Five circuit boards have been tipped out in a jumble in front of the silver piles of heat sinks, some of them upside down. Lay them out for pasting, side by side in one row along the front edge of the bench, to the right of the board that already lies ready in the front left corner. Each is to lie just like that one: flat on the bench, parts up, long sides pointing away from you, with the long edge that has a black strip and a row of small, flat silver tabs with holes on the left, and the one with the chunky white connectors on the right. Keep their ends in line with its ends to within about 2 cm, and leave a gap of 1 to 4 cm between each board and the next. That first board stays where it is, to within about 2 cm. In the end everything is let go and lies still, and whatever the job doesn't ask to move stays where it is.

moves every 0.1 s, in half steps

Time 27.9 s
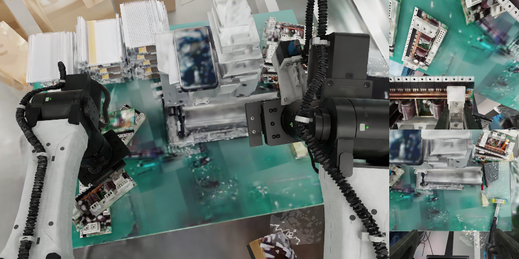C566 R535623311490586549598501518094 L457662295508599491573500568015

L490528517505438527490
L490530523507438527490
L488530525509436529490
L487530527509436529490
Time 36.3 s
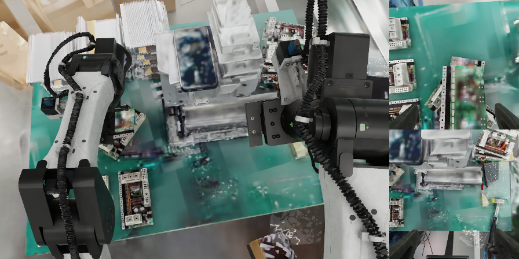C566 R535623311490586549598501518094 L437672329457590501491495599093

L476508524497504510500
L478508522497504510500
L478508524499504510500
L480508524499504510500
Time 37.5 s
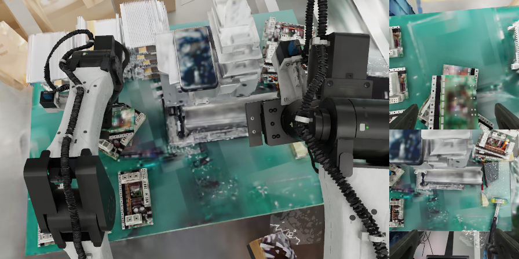C566 R535623311490586549598501518094 L434674333453588500493496600093

hold
hold
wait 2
L494500497493502505500
L486498497487502511500
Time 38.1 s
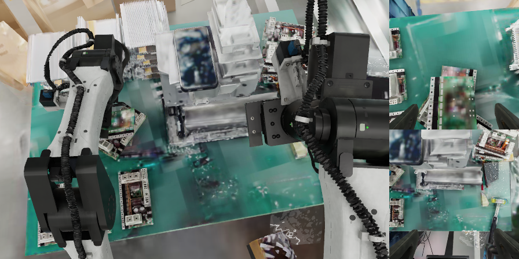C566 R535623311490586549598501518094 L433674334451587501493495600093

L491512493487502511500
L499528486485502507500
L506534480488502503500
L510540481490502501500
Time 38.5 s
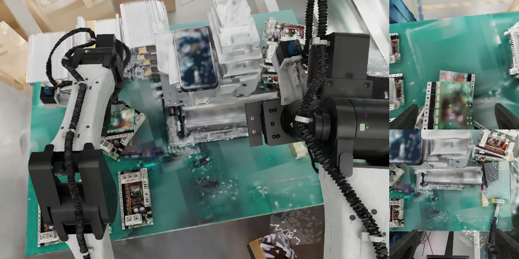C566 R535623311490586549598501518094 L432676334448586498494498600093

L510542481490500501500
L509536487494500501500
L509530491
L511528491
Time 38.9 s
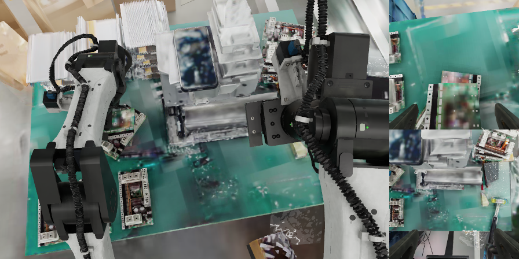C566 R535623311490586549598501518094 L431679333448585497494500600093

L513530491
L515534491
L517536492
L517538492
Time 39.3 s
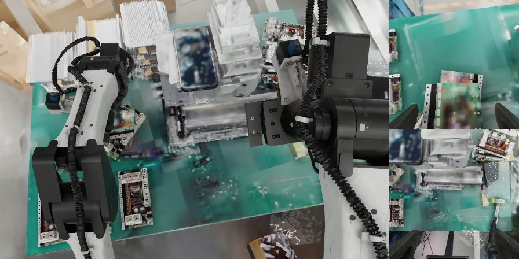C566 R535623311490586549598501518094 L432681333448585497494500600093

L515534491
L513528489
L513522491
L511520489
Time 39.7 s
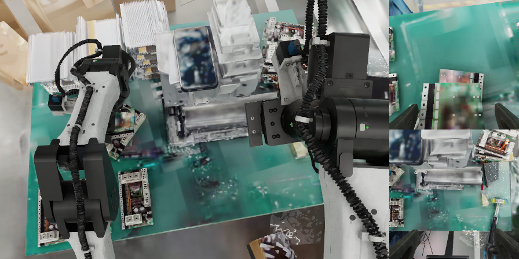C566 R535623311490586549598501518094 L432683334448585497494500600093

L511518489
L511518489
L511518487
L511514489
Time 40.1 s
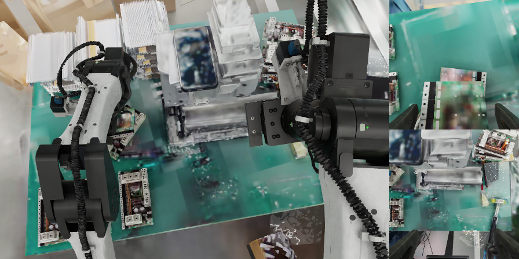C566 R535623311490586549598501518094 L433685333448585496494501600093

L507510495498498500463
L502504498500498500463
L500502502500500498480
L502504500500500496480
L502504500500500496480
L502504500
hold
R487500507508492505500 L500486500
R477500512517484510500 L498470500
